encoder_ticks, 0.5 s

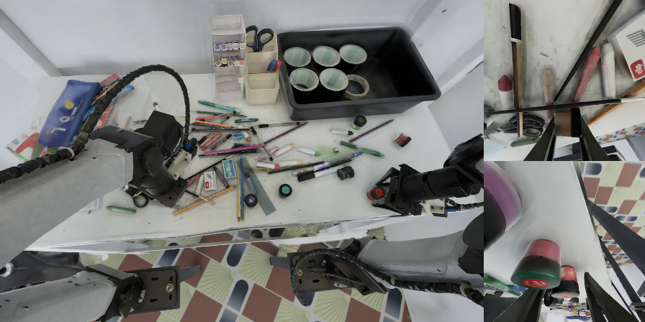R joints -54 91 47 -52 -14 64, 158 -383 17, 13 22 -97, -87 49 -1, 55. L joints -23 86 45 -50 0 13, 204 142 24, -1 0 -100, -59 -81 0, 29. Camera 47 -2 564, 39 -7 -92, -10 -99 3
1431,3086,2577,1458,1892,2776,55,1785,3024,2557,1484,2049,2192,29

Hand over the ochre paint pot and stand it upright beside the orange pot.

1437,3037,2641,1346,1890,2780,56,1781,2970,2641,1341,2058,2162,23
